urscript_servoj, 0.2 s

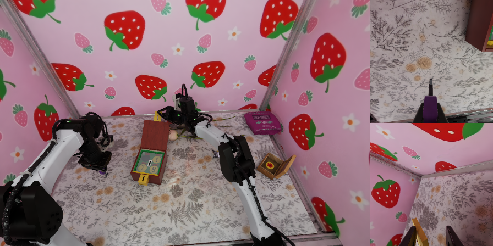R joints 25 140 118 2 -28 48, 586 47 179, 57 77 -30, 29 -52 -80, 35. L joints -5 99 90 -83 0 9, 302 282 160, -2 0 -100, -23 -97 0, 12. Camera -75 -23 810, 68 -5 -73, -7 -100 0
servoj([0.4302, 2.4444, 2.0631, 0.0334, -0.4825, 0.8333]) # right
rq_move(158) # right
servoj([-0.0853, 1.7193, 1.5673, -1.4440, -0.0086, 0.1533]) # left
rq_move(223) # left

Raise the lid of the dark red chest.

servoj([0.4230, 2.4560, 2.0659, 0.0434, -0.4999, 0.8400]) # right
rq_move(160) # right
rq_move(255) # left
